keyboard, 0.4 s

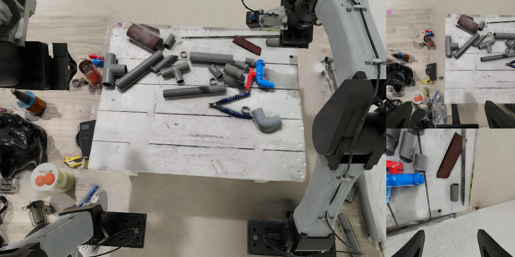R 229 600 432, 2 95 30, 5 -30 95, 66. L -256 414 234, 5 88 46, 100 -2 -6, 92. Camera 721, -1 96 29, 100 1 0

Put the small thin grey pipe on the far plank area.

R> d1
